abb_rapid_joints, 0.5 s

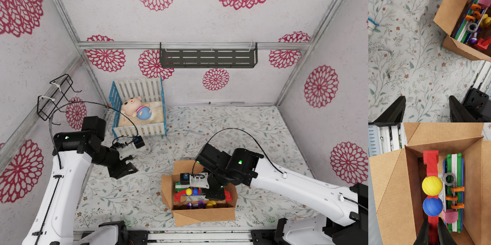R joints 58 87 77 -64 -13 -28, 135 -10 179, -3 35 -94, 100 -2 -4, 12. L joints 6 71 75 -84 26 65, 219 250 232, 21 -41 -89, -88 -47 1, 56. Camera -57 52 803, 64 1 -77, -1 -100 -1
T_ROB_R: MoveAbsJ [58.3,86.6,77.2,-64.3,-12.8,-27.9], vmax, fine, tool0;
T_ROB_R: g_MoveTo 11.9;
T_ROB_L: MoveAbsJ [5.9,71.0,75.0,-83.7,25.9,64.6], vmax, fine, tool0;
T_ROB_L: g_MoveTo 56.1;

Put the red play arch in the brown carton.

T_ROB_R: MoveAbsJ [58.7,85.4,66.0,-52.5,-11.8,-27.8], vmax, fine, tool0;
T_ROB_R: g_MoveTo 0.0;
